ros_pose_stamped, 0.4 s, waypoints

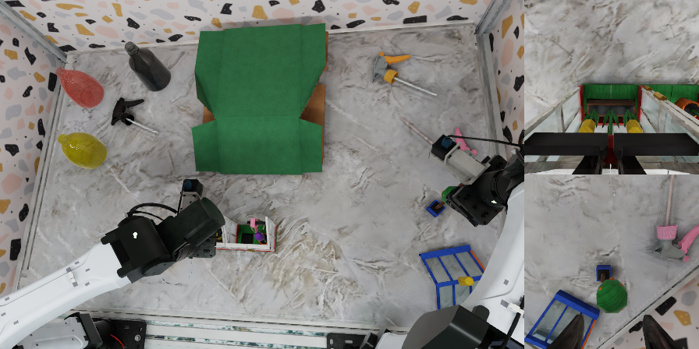R 305 -454 137, 16 15 -98, 70 -71 1, 55. L 226 49 102, 24 -1 -97, -2 -100 1, 14. Camera 146 -210 844, 27 18 -95, 4 -98 -17
right_pose: {position: {x: 0.3052, y: -0.4535, z: 0.1366}, orientation: {x: -0.919, y: -0.377, z: -0.103, w: 0.039}}
right_gripper: {position: 0.0551}
left_pose: {position: {x: 0.2258, y: 0.0487, z: 0.1016}, orientation: {x: 0.993, y: -0.008, z: 0.120, w: 0.005}}
left_gripper: {position: 0.0138}

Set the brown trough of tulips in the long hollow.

right_pose: {position: {x: 0.3088, y: -0.4483, z: 0.1120}, orientation: {x: -0.919, y: -0.380, z: -0.103, w: 0.040}}
right_gripper: {position: 0.0555}
left_pose: {position: {x: 0.2252, y: 0.0485, z: 0.1060}, orientation: {x: 0.993, y: -0.009, z: 0.114, w: 0.000}}
left_gripper: {position: 0.0287}
